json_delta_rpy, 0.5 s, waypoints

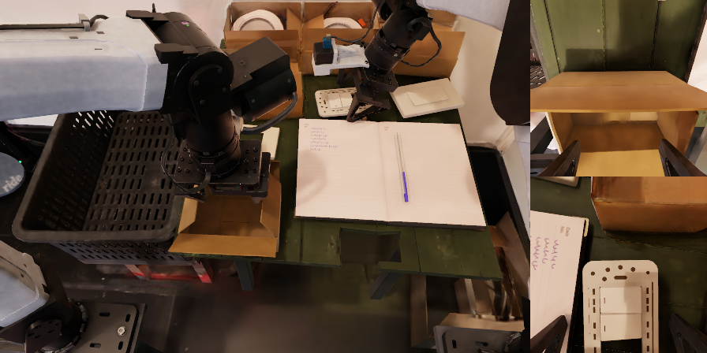R 438 -96 30, -6 41 -91, 99 15 0, 95. L 180 88 91, 2 -3 -100, 1 -100 3, 74. Camera -78 -1 552, 53 8 -84, 8 -100 -4

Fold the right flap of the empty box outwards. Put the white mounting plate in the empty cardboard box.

{"right": {"position": {"x": -1.7, "y": 0.0, "z": -1.0}, "rotation": {"roll": -0.1, "pitch": 0.4, "yaw": -0.1}}, "left": {"position": {"x": -1.5, "y": -20.6, "z": 10.2}, "rotation": {"roll": 1.4, "pitch": 1.1, "yaw": -0.5}, "grip": 1.00}}
